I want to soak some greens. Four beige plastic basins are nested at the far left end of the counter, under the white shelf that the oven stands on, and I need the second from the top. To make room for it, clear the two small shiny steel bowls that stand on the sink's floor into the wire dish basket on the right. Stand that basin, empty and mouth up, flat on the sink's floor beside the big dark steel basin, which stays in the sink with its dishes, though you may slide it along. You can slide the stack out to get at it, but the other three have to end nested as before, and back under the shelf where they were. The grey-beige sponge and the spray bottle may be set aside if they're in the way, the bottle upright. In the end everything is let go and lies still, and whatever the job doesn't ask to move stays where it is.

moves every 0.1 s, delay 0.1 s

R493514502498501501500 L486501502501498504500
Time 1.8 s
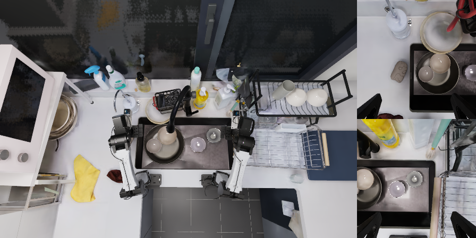C573 R571760318499589545600501500095 L432765317499588548600502500094

R485528503495501503500 L471503505501497507500
R474551504493503504500 L448507507501495513500
R467562506494505505500 L431510509501494518500
R465569506496508505487 L421514511499496522485
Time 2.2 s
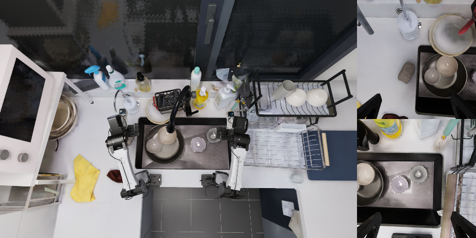C573 R565773317496593536600504501095 L423765318491587549600508506094

R467570509500511504487 L416514513498498525485
R471570511503514504481 L413514514496501527477
R473571512505515505487 L412515513494503528485
R479572510507518506481 L412516513492505529477
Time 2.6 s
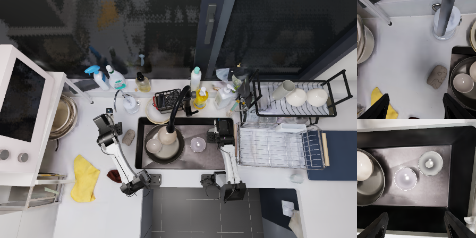C573 R554801314494597525600508495074 L397771320469584545595529511070

R483573509508519507487 L412517513490507530485
R488575504508521507481 L412518514487509531477
R492576502508522508487 L411519514485509531484
R495571499508521509493 L411522514483509531491
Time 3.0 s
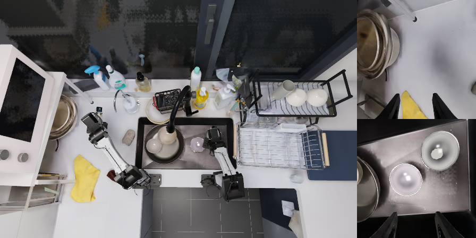C573 R549829309493597523597512480049 L371778323450578538585553503041

R498565498509521509500 L412524513481509530500
R497549505511517508500 L419526513483508526500
R495537511512514508500 L424527513484507523500
R493524521512509506500 L437521513490506518500
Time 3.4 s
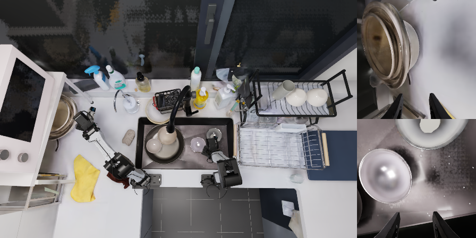C573 R551852300494598521592514463046 L349788326437572529572568487036

R492519523511506505500 L447513513495504514500
R493509522510504504500 L464498511499503511500
R494502516508502503500 L477488509501502509500
R496498511506501502500 L488486506502501506500
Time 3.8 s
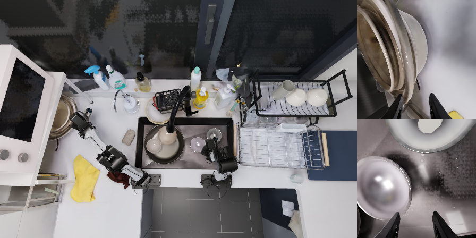C573 R550860302492596528588520457046 L333798329430567525563574476036

R497498506503501502500 L491489504502501505500
R498500501 L493492503501500503500
R498501499 L493493502501500503500
R499501499 L494494502
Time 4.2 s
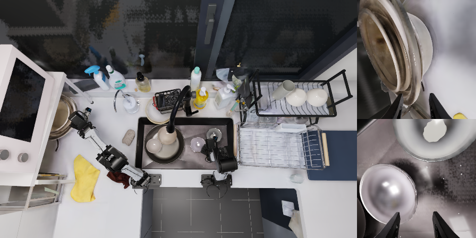C573 R550859305491594532588523457046 L332796330429565526560576476036

R499501498 L494494502
R499501498 L494494502
R499501498 L494494502
R499501498 L494494502
R499501498 L495495502
R499501498 L496498501
L498501500
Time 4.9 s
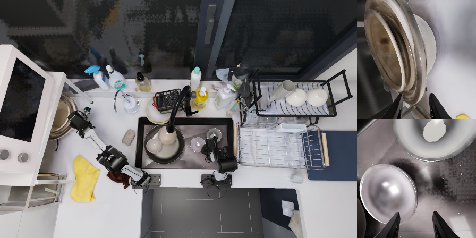C573 R550859305491594532587523457046 L331794330428563527559577476036

L498503499
L498503499
L498503499
L499503499
L499503499
L499503500
L499503500
L499502500
L499502500
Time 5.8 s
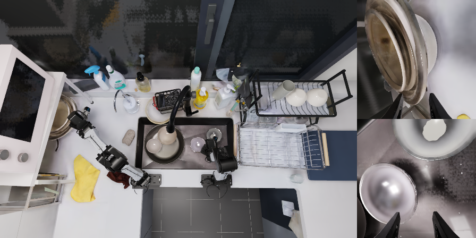C573 R550860304491594532587523457045 L331794330427563527559578476036

hold
hold
L499502499
L500502499
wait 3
R499509504 L494508501499500498500
R498519509 L487516501499500497500
R497523512 L484521502499500496500
R495518521504500500500 L485523502498500496500
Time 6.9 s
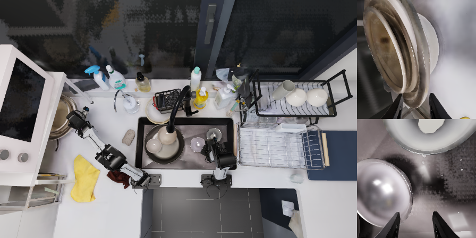C573 R550865302492596527587520456045 L327796331427564526559577477036

R494513526507500501500 L488518505499501497500
R494512525507500501500 L490513508
R496507518506500501500 L495508506
R497502514505500501500 L498504504
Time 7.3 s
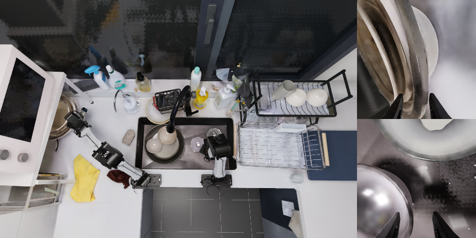C573 R549871306492596528588521456045 L323802331428566524561575476036

R498497512504500501460 L500501502
R499498509503501501460 L501500503
R500499507502501500476 L501500503
R501499505 L501501503
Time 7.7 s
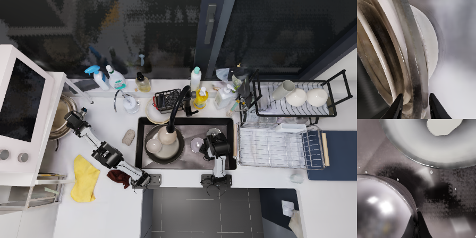C573 R548871307490595531587523457004 L322803331429566524561575476036

R501499505 L501500503
R501500505 L501501503
R501500505 L501501503
R501499505 L501501503
R501500505 L501501503
R501500504 L501501503
R501500504 L502501503
R501500505 L502501503
R501500504 L501501502
R502500504 L501501502
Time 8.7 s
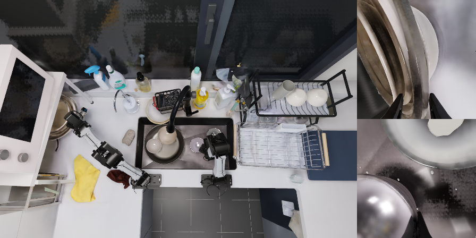C573 R548871308490595531587523457004 L322803331429566524561575476036

R502500504 L501501502
R502500504 L501501501
R502500504 L501501502
R502500504
R502500504
R502500504
R502500503 L501502501
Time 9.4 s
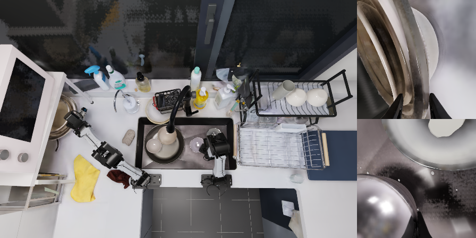C573 R548871308490594531587524457004 L322803332429566525561575476036

R501500502
hold
hold
hold
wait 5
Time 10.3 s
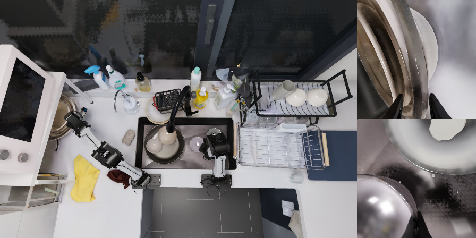C573 R548871309490594532587524457004 L322803332429566525561575476036

hold
L500500499500500500464
L500500500500500500464
R502500499 L501501499500500500484
L503504499499500498495
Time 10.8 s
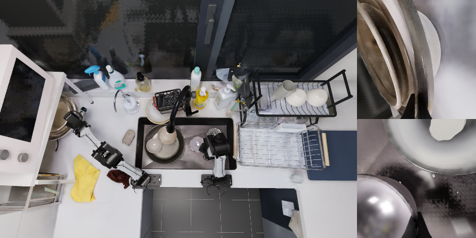C573 R548871309490594532587524457004 L322802332428565526560576476005

L503504498499500498495
L503504499499500498495
L503504498
L503504499
L503504499
L503504498
L503504499
L503504498
L503504498
L503504499
L503504499
L503504498
L503504498
L503504498
L503504498
L503504499
L503504499
R500490499 L513504494
R500480500 L523504490
R497464504500498501497 L534504484
R491452511502496503497 L542504479
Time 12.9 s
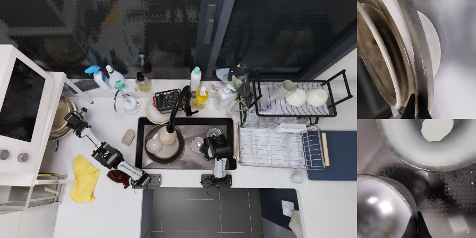C573 R550869308494595531587520456004 L322802332428564526560577476005

R487441517501492503497 L549504477499499497495
R486436521500489502497 L552504477
R487427521498486502497 L555504477
R488422517497484501497 L555504477499499497495
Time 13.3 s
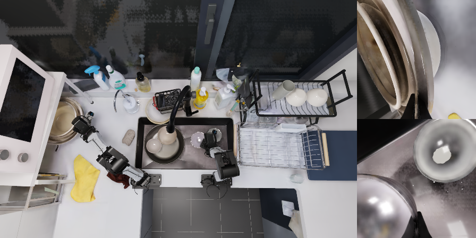C573 R548848316494593536590521461004 L336802325428564527559577476005

R493417508495484501497 L553504477
R497415502495484502497 L553504476
R505414495494486504497 L550505477
R509413490495487505497 L547505477500498498495
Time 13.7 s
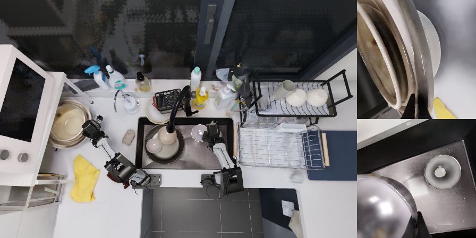C573 R549825323495593537594517471004 L349802319429565527560576475005

R516414487496490507497 L542504479500497498495
R521415484498493508497 L539504480500497498495
R531420482500498510497 L528504485500497498532
R537425481501501511497 L518504488500497498532
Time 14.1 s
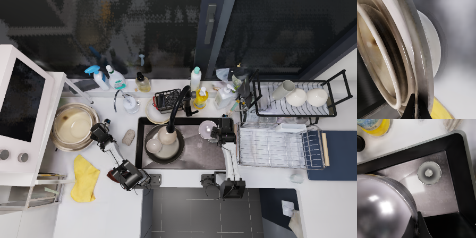C573 R561794322495594534595515473004 L362802314429565527560576475009

R544433480503504511497 L510504491500497499523
R547439482505506511497 L506501494
R552453483505506510497 L511488493500498497500
R557463485506505509497 L517476491498498494500
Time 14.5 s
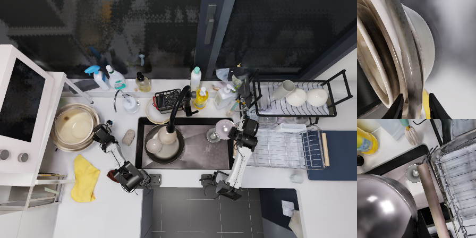C573 R583773315499593536589517458004 L365804312431567526562574474036

R561479487505500507497 L510467495495498485506
R564490491506496505497 L502463500493498477506
R564508495505490504497 L490476505491498471506
R564520497506487503497 L487500501487499466500
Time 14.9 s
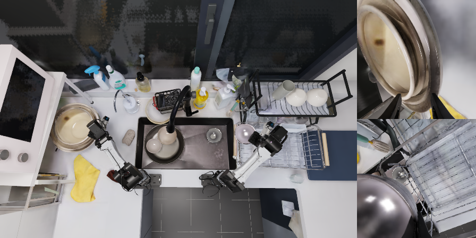C573 R608770305501595531583517447004 L363791315438575524569567473042

R560535500506483504497 L501518492488500471500
R557544503507481503497 L515519488491500480500
R548553509509481502497 L523510486494501488500
R540560512511482501497 L516501492498501494500
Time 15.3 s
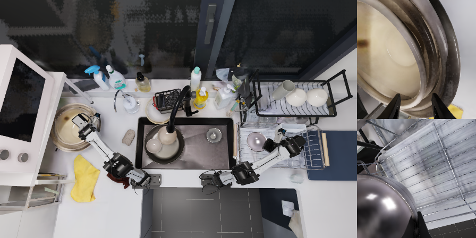C573 R629785298492597523586519453004 L358794316457589515583545469043

R525558514511486501497 L510497496
R517553516512489501497 L507495498
R511540518513493499497 L506494499
R508530519513496498497 L505494499
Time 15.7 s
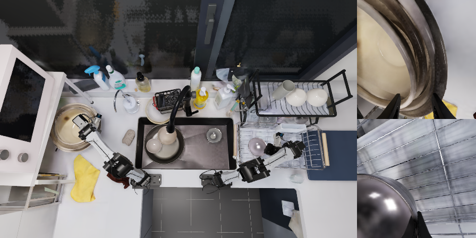C573 R635806296485597520591521463004 L360795315461591514585542467043

R507516519513498498537 L505494499
R506505519512499499537 L504494499
R505500518511499500525 L504494499
R503498516510500501500 L505494499
